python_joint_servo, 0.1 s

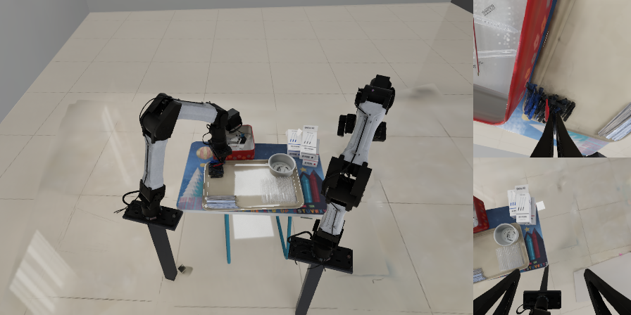R joints -13 76 97 -83 -5 -12, 275 -356 311, 49 -2 -87, 1 -100 2, 95. L joints -31 106 75 -57 0 17, 295 132 60, 5 -2 -100, -75 -67 -2, 6. Camera -599 -182 953, 71 19 -68, 26 -96 0
right.servo_j([-0.221, 1.320, 1.698, -1.448, -0.089, -0.210])
right.gripper.move(0.095)
left.servo_j([-0.550, 1.846, 1.312, -0.988, -0.004, 0.291])
left.gripper.move(0.006)

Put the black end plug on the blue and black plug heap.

left.servo_j([-0.559, 1.864, 1.301, -0.990, -0.007, 0.336])
left.gripper.move(0.000)
